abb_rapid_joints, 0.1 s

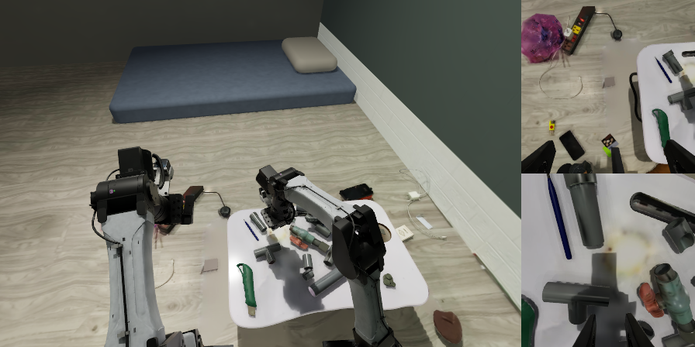R joints 31 121 104 -70 0 7, 362 -15 99, 6 3 -100, 41 -91 0, 27. L joints 13 76 98 -84 7 12, 274 272 313, 48 -1 -88, -1 -100 1, 95. Camera -103 72 847, 69 -4 -72, -4 -100 2
T_ROB_R: MoveAbsJ [30.7,120.5,104.0,-70.1,0.5,6.7], vmax, fine, tool0;
T_ROB_R: g_MoveTo 27.0;
T_ROB_L: MoveAbsJ [12.9,76.0,97.7,-83.7,7.1,11.5], vmax, fine, tool0;
T_ROB_L: g_MoveTo 94.6;

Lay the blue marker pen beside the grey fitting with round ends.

T_ROB_R: MoveAbsJ [34.1,129.3,118.1,-75.8,0.4,6.8], vmax, fine, tool0;
T_ROB_R: g_MoveTo 21.6;
